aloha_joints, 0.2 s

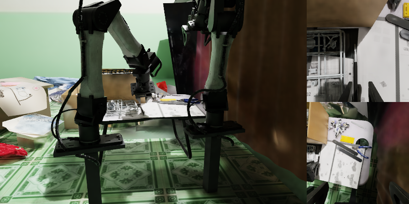R joints -14 78 98 -83 -7 -12, 281 -269 302, 49 1 -87, -1 -100 -1, 94. L joints -48 95 52 -17 -19 -36, 292 -23 48, 55 -12 -83, -14 -99 6, 24. Camera -696 211 315, 93 -27 -26, -28 -96 -1
[-0.840, 1.666, 0.904, -0.305, -0.333, -0.632, 0.26, -0.240, 1.357, 1.719, -1.443, -0.124, -0.203, 1.00]

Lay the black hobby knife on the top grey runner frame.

[-0.839, 1.671, 0.907, -0.325, -0.338, -0.632, 0.26, -0.240, 1.357, 1.719, -1.443, -0.124, -0.203, 1.00]
